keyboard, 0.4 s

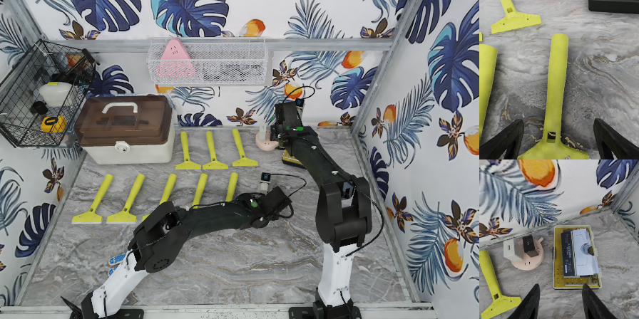R 185 691 675, 25 63 74, 95 0 -33, 46. L 77 841 484, 10 73 68, 98 2 -17, 77. Camera 883, 0 78 63, 100 0 0

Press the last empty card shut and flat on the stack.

L> d1 f14 w3
